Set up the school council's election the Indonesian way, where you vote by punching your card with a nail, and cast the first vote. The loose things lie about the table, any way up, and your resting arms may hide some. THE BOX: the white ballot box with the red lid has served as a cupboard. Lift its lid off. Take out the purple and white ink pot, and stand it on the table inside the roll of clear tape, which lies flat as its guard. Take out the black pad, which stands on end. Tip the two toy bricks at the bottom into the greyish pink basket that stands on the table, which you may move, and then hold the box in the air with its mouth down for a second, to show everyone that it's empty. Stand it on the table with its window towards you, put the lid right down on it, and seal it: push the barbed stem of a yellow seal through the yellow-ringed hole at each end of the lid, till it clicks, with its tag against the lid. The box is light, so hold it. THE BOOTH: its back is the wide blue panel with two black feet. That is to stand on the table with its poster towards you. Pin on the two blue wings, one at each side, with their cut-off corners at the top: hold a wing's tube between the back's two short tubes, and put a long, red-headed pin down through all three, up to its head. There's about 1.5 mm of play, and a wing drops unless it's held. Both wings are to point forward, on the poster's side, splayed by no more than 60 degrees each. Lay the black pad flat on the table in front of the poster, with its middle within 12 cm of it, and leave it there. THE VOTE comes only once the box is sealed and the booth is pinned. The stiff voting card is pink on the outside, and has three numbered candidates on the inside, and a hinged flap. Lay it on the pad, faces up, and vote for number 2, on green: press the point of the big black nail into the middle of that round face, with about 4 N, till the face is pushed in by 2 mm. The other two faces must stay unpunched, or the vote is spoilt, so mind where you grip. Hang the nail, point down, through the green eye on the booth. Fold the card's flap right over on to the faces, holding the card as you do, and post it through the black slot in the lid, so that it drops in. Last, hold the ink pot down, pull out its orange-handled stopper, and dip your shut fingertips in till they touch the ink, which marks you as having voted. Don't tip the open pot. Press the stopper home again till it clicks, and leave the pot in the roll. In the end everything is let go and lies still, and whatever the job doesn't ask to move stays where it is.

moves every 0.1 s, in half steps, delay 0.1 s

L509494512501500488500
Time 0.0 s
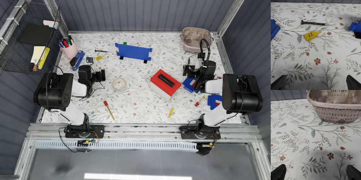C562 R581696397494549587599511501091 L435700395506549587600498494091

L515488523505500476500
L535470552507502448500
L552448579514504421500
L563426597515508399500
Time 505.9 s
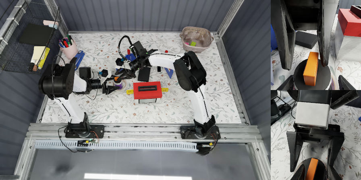C562 R469688372416546472468500595033 L469698370595523522523500403066

R499516488 L501514514502496506500
R499516488 L501516514502496506500
R499516488 L501514514502496506500
R499518488 L501514514502496506500
R499514490 L501514514502496506500
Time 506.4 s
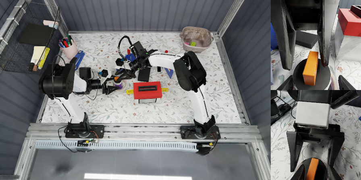C562 R469688371416546471468501595033 L469698370595523522523500403066

R498508494 L501514514502496506500
R500504498 L501514514502496506500
R500504498 L501514514502496506500
R500504498 L501514514502496506500
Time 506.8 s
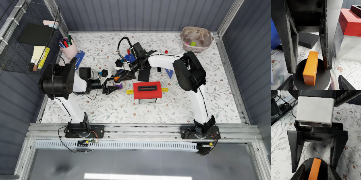C562 R469689370417547471468502595033 L469698370595523522523499403066

R500504498 L501510514504496506500
R500504498 L501502512504496504500
R500504498 L501498510504498504500
R500504498 L500498508
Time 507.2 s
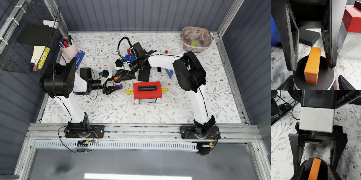C562 R469689370417547471468502595033 L469700371594525524524500403066

R500504498 L500498506
R500504498 L500498506
L500498504
L500498504
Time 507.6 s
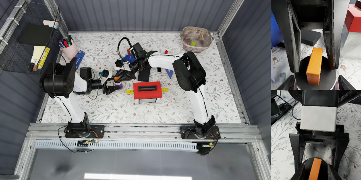C562 R469690370417547471468502595033 L469700372594526524525500403066

hold
hold
hold
R500498498500500500466
R500498500500500502466
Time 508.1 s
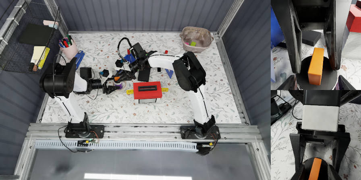C562 R469690370417547471468503595033 L469700372594526524525500403066

R500498500500500502487
R500498500500500500490
R500496500500500500490 L500498502502500500460
R500496500500500500490 L500496500502500500460
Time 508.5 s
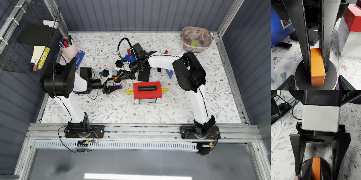C562 R469690370416547471469502595010 L469700372593526524525500403057

L500498500502500500460
L502496500502500498460
L502496500502500498460
hold
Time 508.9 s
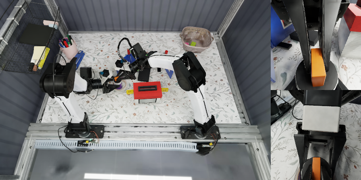C562 R469690370417547471469502595010 L469700372593526524525500403049

hold
R500494500 L500500500500498500490
R500492500502500502490 L498506498
R498486500502498504490 L496512498496496504490
R496480498502498506490 L494520498492494506490
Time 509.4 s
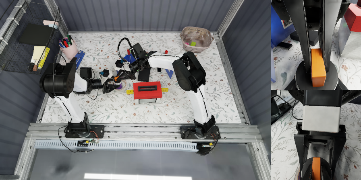C562 R469690370417547471469502595010 L469700372593526525525500403049

R494472498505496510490 L494524498490494507490
R492464498505496512490 L492528498488492509490
R492458498505494514490 L494528498488492509490
R490450499507494516490 L494528496488492509490
R490440499509494518490 L494526496488494507490
R490432497511494519490 L494526496488494507490
R490424497511494519490 L494526496488494507490
R492418496513494521490 L494526496488494507490
R492414496513494521490 L494526496488494507490
R492410496513494521490 L494526496488494507490
R492404496515492523490 L494526496488494507490
R492400496515492523490 L494526496488494507490
R492398496515492523490 L494526496488494507490
R490394497517492525490 L494526496488494507490
R490394497517492525490 L494526496488494507490
R490394497517492525490 L494526496488494507490
R490394497517492525490 L494526496488494507490
R490394497515492525490 L494526496488494507490
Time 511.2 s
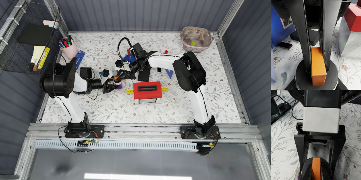C562 R469689370416547472469502595010 L469700372593526525525500403049

R490404497515492523490 L494526496488494507490
R492438498511494515490 L494526496488494507490
R496468500507496510490 L494524496490494507490
R496476500504498508490 L494524496490494507490
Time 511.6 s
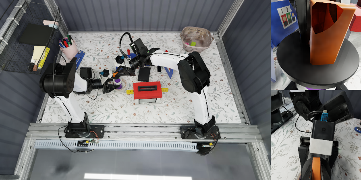C562 R468679370414542472467495594010 L469700372593526525525500403049

R496476500504498506490 L494524496490494507490
R498478502504498506490 L494526496488494507490
R498478500504498506490 L494526496488494507490
R498478500504498506490 L494524496490494507490
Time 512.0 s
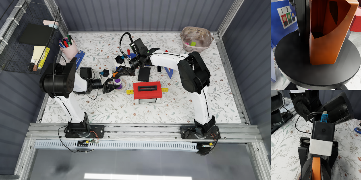C562 R468679370413541472467494594010 L469700372593526525525500403049

R498480500504498506490 L494524496490494507490
R498478500504498506490 L494524496490494507490
R498478500504498506490 L494526496488494507490
R498478500504498506490 L494526496488494507490
R498480500504498506490 L494526496488494507490
R498480500504498506490 L494524496490494507490
R498480500504498506490 L494524496490494507490
R498480502504498506490 L494524496490494507490
R498480502504498504490 L494526496490494507490
R498482502504500504490 L494526496488494507490
R498482502504500504490 L494526496488494507490
R498482502504500504490 L494526496488494507490
R498482502504500504490 L494524496490494507490
R504480504504500504490 L496522496492494506490
R508478506504500504490 L496518496492496504490
R520472509504500504490 L498512498496498502490
R531468512 L500504498500500500490
R557454517 L500502498502502498490
